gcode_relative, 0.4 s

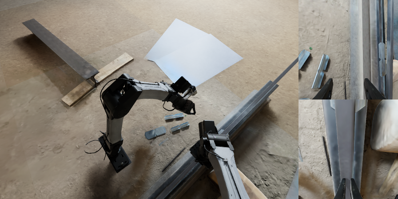R 305 18 168, 9 -2 -100, 4 -100 2, 10. L 439 220 184, 49 -45 -75, 4 -84 54, 52. Camera 12 16 902, 34 46 -82, 81 -59 0

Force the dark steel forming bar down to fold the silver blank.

T1 G91 G1 X0.3 Y0.5 Z27.8 A-0.1 B-1.3 C-0.1 S9.6
T2 G91 G1 X0.2 Y0.2 Z-1.4 A0.1 B0.2 C0.2 S50.4
